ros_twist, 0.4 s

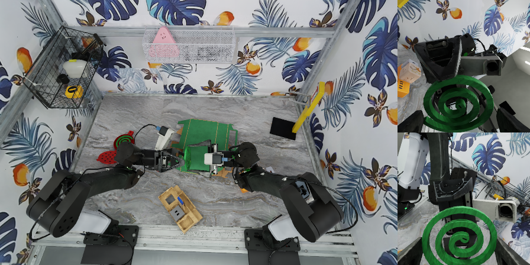R 212 1 262, -6 99 11, 88 0 48, 81. L 202 22 262, -11 -99 11, -57 15 81, 86. Camera -116 -43 903, 56 3 -83, 3 -100 -1

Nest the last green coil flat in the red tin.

right_twist: {linear: {x: 0.000, y: 0.000, z: 0.000}, angular: {x: 0.00, y: 0.00, z: 0.00}}
right_gripper: {position: 0.081}
left_twist: {linear: {x: 0.000, y: 0.000, z: -0.001}, angular: {x: 0.01, y: 0.00, z: 0.01}}
left_gripper: {position: 0.086}
